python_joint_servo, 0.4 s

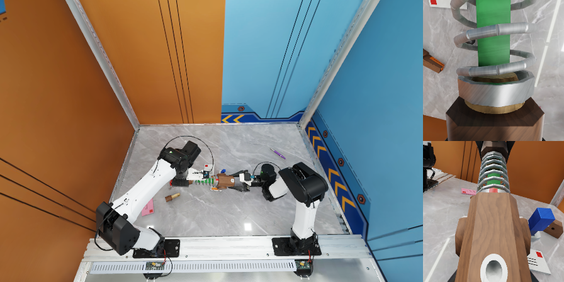R joints 21 113 30 75 -67 -24, 269 -32 92, 2 100 -7, 97 0 26, 52. L joints -33 83 79 -78 -13 58, 249 194 177, 23 13 -96, -97 2 -23, 52. Camera -113 53 892, 63 0 -78, -1 -100 -2
right.servo_j([0.371, 1.980, 0.524, 1.311, -1.171, -0.411])
right.gripper.move(0.052)
left.servo_j([-0.573, 1.449, 1.371, -1.358, -0.233, 1.020])
left.gripper.move(0.052)

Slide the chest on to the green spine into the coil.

right.servo_j([0.373, 1.968, 0.530, 1.294, -1.175, -0.419])
right.gripper.move(0.012)
left.servo_j([-0.597, 1.475, 1.384, -1.314, -0.201, 0.996])
left.gripper.move(0.011)
